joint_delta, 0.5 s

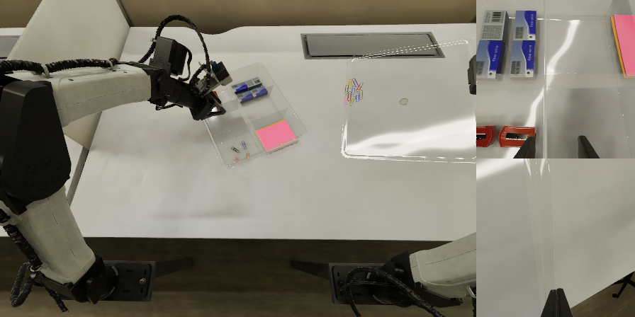R joints -19 108 109 -76 20 -10, 361 -498 207, 11 -40 -91, -23 -90 37, 1. L joints -18 123 86 -22 34 38, 450 64 57, 24 -67 -71, -92 -38 5, 33. Camera 64 -2 552, 41 2 -91, 1 -100 -2

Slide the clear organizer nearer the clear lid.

R394530419624221410499 L515442531404479519501
